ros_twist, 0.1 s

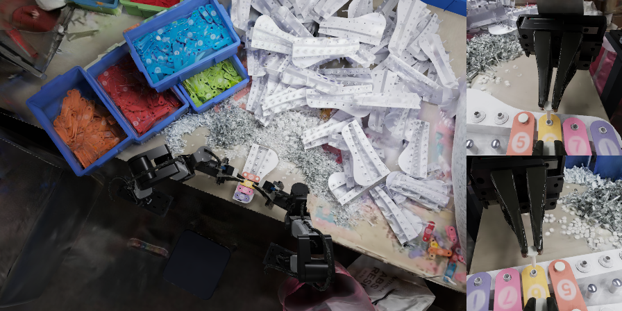R 207 -65 67, 10 94 -33, 99 -12 -4, 9. L 205 -6 73, 7 -97 -23, -100 -7 2, 9. Camera 51 -40 1408, 16 7 -98, 41 -91 0

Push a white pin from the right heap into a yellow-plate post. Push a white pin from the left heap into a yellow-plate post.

right_twist: {linear: {x: 0.000, y: 0.000, z: -0.008}, angular: {x: -0.01, y: 0.03, z: 0.00}}
right_gripper: {position: 0.003}
left_twist: {linear: {x: 0.000, y: 0.000, z: 0.000}, angular: {x: 0.00, y: 0.00, z: 0.00}}
left_gripper: {position: 0.004}
